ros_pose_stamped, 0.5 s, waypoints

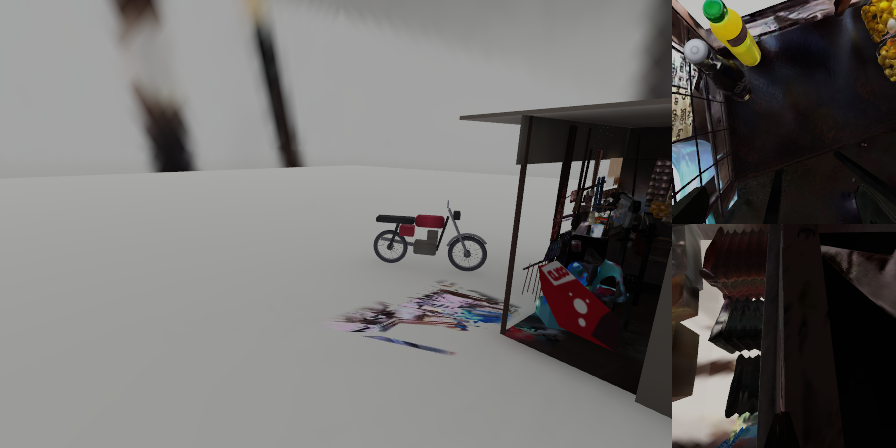R 427 -623 -11, 89 -45 -1, -1 1 -100, 1. L 274 171 300, 46 1 -89, -3 -100 -2, 92. Camera -2435 4673 1053, 92 -32 -22, -33 -95 0
right_pose: {position: {x: 0.4266, y: -0.6230, z: -0.0107}, orientation: {x: -0.370, y: 0.607, z: -0.599, w: 0.369}}
right_gripper: {position: 0.0015}
left_pose: {position: {x: 0.2744, y: 0.1709, z: 0.3001}, orientation: {x: -0.972, y: 0.016, z: -0.234, w: 0.009}}
left_gripper: {position: 0.0922}

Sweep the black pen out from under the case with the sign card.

right_pose: {position: {x: 0.4090, y: -0.5695, z: -0.0055}, orientation: {x: -0.477, y: 0.533, z: -0.516, w: 0.471}}
right_gripper: {position: 0.0000}
left_pose: {position: {x: 0.2745, y: 0.1709, z: 0.3003}, orientation: {x: -0.972, y: 0.016, z: -0.234, w: 0.009}}
